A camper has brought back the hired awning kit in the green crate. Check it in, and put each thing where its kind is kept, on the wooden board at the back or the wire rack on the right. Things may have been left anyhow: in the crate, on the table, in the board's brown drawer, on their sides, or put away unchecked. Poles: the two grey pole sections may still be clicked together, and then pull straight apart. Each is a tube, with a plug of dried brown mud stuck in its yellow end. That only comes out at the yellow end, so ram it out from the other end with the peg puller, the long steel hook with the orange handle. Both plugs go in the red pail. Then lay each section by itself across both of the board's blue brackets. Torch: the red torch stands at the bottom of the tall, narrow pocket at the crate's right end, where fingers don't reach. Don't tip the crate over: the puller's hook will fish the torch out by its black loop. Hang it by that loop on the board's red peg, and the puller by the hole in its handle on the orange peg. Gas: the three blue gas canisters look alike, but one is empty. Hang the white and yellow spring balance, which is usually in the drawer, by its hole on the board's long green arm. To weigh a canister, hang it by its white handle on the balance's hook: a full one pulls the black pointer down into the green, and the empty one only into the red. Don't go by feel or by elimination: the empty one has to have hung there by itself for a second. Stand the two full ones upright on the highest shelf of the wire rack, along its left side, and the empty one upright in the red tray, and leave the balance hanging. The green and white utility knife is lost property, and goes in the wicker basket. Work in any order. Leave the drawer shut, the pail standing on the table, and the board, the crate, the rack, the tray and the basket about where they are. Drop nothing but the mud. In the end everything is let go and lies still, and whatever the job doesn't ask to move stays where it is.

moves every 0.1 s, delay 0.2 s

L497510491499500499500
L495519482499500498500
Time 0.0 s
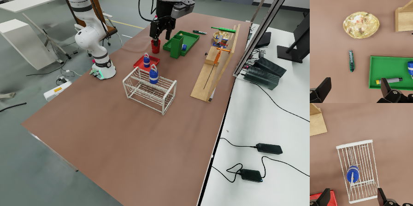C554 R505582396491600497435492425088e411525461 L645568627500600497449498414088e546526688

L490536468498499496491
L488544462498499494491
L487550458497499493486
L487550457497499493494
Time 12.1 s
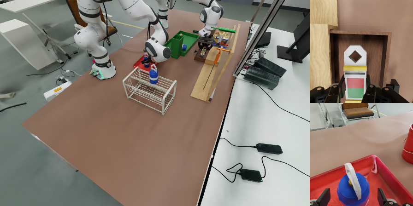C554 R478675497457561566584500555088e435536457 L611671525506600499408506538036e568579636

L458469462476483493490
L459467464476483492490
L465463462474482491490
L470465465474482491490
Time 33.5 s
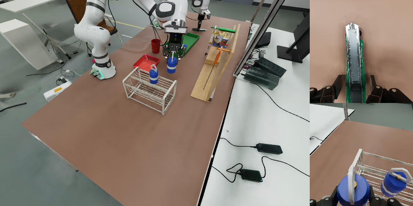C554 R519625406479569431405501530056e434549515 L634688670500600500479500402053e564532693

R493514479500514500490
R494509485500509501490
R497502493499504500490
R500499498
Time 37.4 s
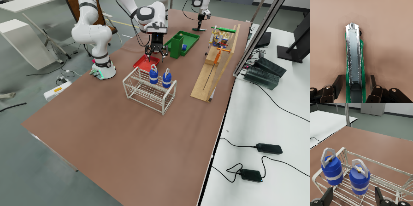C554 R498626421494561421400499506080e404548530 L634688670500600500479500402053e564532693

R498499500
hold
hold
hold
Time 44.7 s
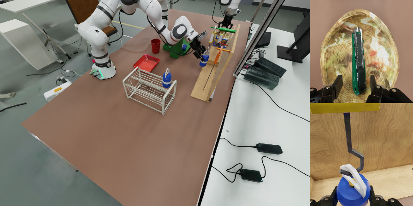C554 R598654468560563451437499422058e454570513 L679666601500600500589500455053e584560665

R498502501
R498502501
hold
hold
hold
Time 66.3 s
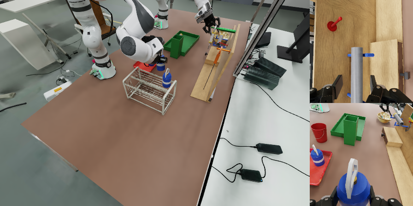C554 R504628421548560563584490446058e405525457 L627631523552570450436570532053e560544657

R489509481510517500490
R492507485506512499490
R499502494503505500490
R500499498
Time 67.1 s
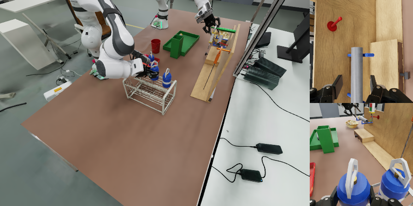C554 R498633411566550556565500424058e406525455 L627631523552570450436570532053e560544657

hold
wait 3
R500506500 L508509494
R499513500499500500490 L516518487
R500516500 L522525481499501500500
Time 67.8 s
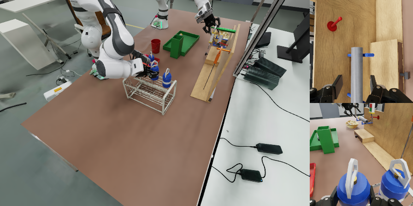C554 R498633411566550556565501424058e408525455 L627631523552570451436570532053e561546655

R501513500 L521524480
R501505499 L516517485
R500502499 L512513488
L505505494
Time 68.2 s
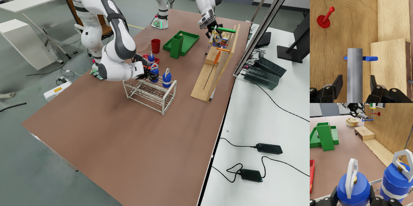C554 R498639411565551556565500424058e412526456 L636642516551570450436570532053e566555650

L503500498
L500497501
L500498501
hold
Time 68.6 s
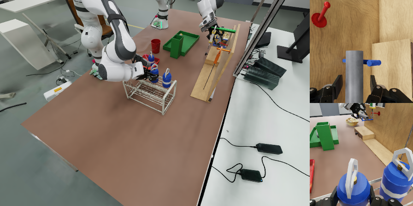C554 R498639410565551556565500424058e413527456 L637643514551569450437570532053e568558648

hold
hold
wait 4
R500500499499500500522 L499500500500500500460
R500499499499500500522 L499499500500500500460
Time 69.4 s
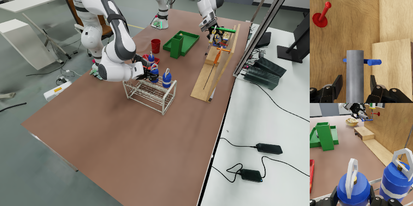C554 R498639411566551556565500424058e413526456 L637643514551569450437570532053e568558648

R499499500500500500522 L500500500499500500460
R498501500500500501516 L501500500499500500460
R491496494500499501507 L500501499500500500468
R485487487 L500502499500500501470
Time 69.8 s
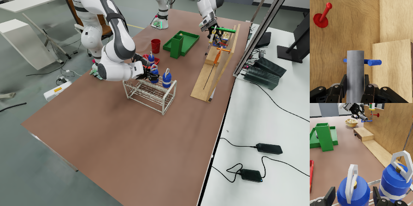C554 R498638410566551555565499424076e411526456 L637643514552569449437571532032e568558648

R479473479501502502500 L499490499500500501470
R477466476502505504500 L499478499500500500470
R492466479505512513485 L485465502499499503490
R502481490505511512484 L485477503499499503490
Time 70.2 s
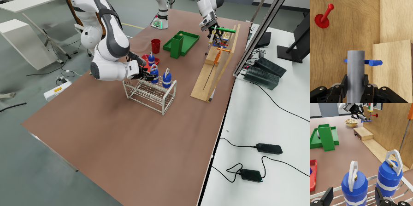C554 R490629403566552554562502422080e403525454 L637639514551569449436570532031e567556649

R514482493505514516486 L476480506499500504490
R514483490509520521483 L463480506497498507490
R512480490505515516486 L468481505497499506490
R513478492506516517486 L462481508498498506490
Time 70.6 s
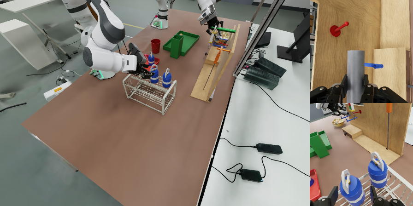C554 R493620397564563545538525411064e389524454 L626630515547571447431566528031e563549654

R512483488509521522487 L456483507495497509490
R514481490505515517494 L464486506497499506490
R514480491506516518495 L463480509498498506490
R514483490502522519500 L457482506496497510490
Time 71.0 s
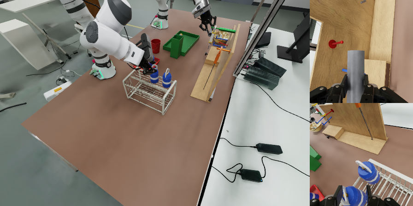C554 R500611394557574537509539408044e388524456 L608622518541573446425561524031e557541660

R516479493496515514500 L463487505497499507490
R520480498493516513500 L463484508497498505490
R506492495496513510500 L483491503497498504490
R518484500482513507500 L462491506497499507490
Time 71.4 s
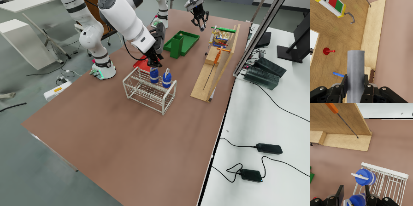C554 R505605391547585523476538411044e390523459 L594616520536575444418553519031e549534665

R524483504471515507500 L450487508496498510490
R540485514464516503500 L434490510495498511490
R545493517468514500500 L435494512495497511490
R530501506481508498500 L466498506496498507490
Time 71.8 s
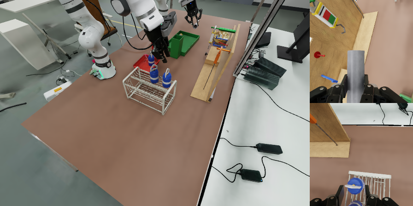C554 R517597394540590483456502410044e389523463 L573613523527576440411543515031e543531670

R534503509485505495500 L466502505496498507490
R546500514483504491500 L455505505495497509490
R559508525480505490500 L432513509495498511490
R538508513488504494500 L463506507497498506490
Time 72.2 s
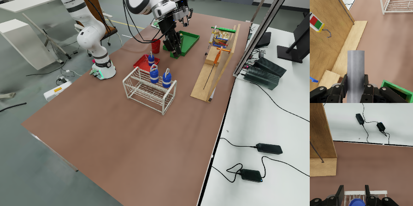C554 R534597399543578455447482417044e396523467 L554615525519575437406531509030e536528674

R535498506487504493500 L471507504496498506490
R522496507491502495500 L484504500497498504490
R539506519490501490500 L459514504496499506490
R549506517489499486500 L456514504495497508490
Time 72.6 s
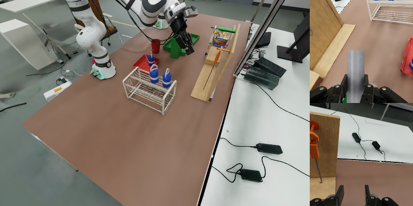C554 R549600406547564440441472424044e409524466 L537619528513574434403523507030e532527675

R537503513491499489500 L465513504496499506490
R528506512498495487500 L469512503497498506490
R512496503501495491500 L483504500497498504490
R518503507500492487500 L465513503497499505490
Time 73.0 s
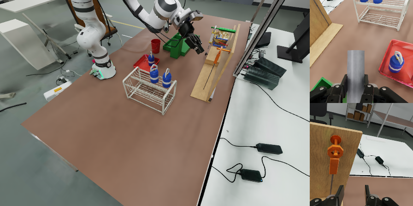C554 R564602412558550436438476425044e419527465 L523624530508572431401513502030e531528672

R515505507501495491500 L475508501497498505490
R519504511503490486500 L470512500496498506490
R508502502503494492500 L482508499497499504490
R510502504503492490500 L470513499497499505490
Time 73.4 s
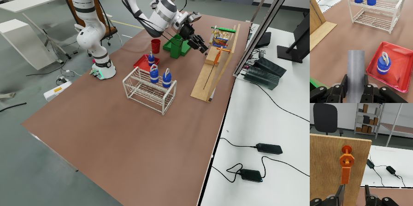C554 R570603415571541443442487419044e422528464 L510630532504570429400506500030e531529669

R508503505503494493500 L482506498498498504490
R509503505503493492500 L486513493498500502490
R507502502504494493500 L494517487498499502490
R505501504502495495500 L495520486
